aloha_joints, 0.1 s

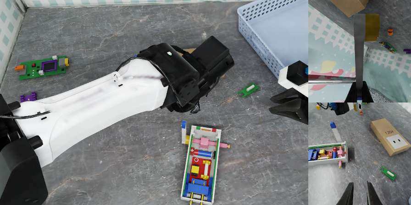R joints -4 87 54 -42 -54 -72, 298 -190 140, 21 79 -57, 97 -25 0, 21. L joints -50 111 92 -59 -59 79, 366 96 201, 72 48 -50, -68 63 -38, 8. Camera -1 5 713, 47 11 -88, 6 -99 -9
[-0.878, 1.931, 1.613, -1.037, -1.038, 1.375, 0.08, -0.065, 1.522, 0.936, -0.729, -0.945, -1.258, 0.22]

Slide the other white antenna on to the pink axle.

[-0.958, 1.968, 1.632, -0.996, -1.169, 1.464, 0.00, 0.008, 1.644, 1.114, -0.964, -0.929, -1.395, 0.52]
